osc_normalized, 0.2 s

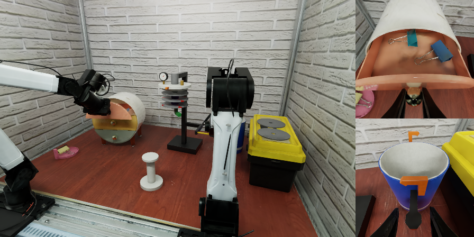R 473 -310 126, 88 -20 -42, -22 -98 0, 45. L 363 221 212, 81 12 -58, 15 -99 0, 24. Camera -350 -300 462, 92 24 -32, 25 -97 0

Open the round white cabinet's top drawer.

[0.000, 0.000, 0.000, 0.000, 0.000, 0.000, 0.03, -0.079, -0.011, 0.000, -0.001, 0.005, 0.001, 0.71]
